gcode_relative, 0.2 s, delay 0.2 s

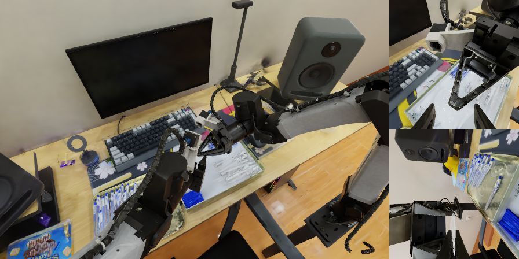R 313 -82 173, 0 98 -18, 11 -18 -98, 5. L 305 -63 177, 56 -73 -40, -79 -61 0, 48. Camera 53 77 644, 56 -30 -77, -48 -88 0

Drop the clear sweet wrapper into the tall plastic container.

T1 G91 G1 X0.1 Y-0.1 Z-0.3 A0.0 B0.0 C0.0 S1.8
T2 G91 G1 X-0.9 Y2.4 Z0.7 A0.0 B-0.3 C0.0 S62.0
